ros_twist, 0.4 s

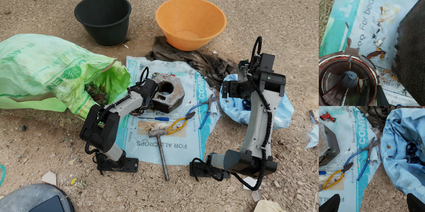R 272 -276 301, 47 -1 -88, -1 -100 1, 94. L 313 137 70, 38 12 -92, 31 -95 1, 12. Camera -159 35 894, 50 1 -87, 6 -100 2

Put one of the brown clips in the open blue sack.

right_twist: {linear: {x: 0.000, y: 0.000, z: 0.000}, angular: {x: 0.00, y: 0.00, z: 0.00}}
right_gripper: {position: 0.094}
left_twist: {linear: {x: 0.001, y: -0.006, z: 0.001}, angular: {x: -0.05, y: 0.02, z: -0.02}}
left_gripper: {position: 0.012}
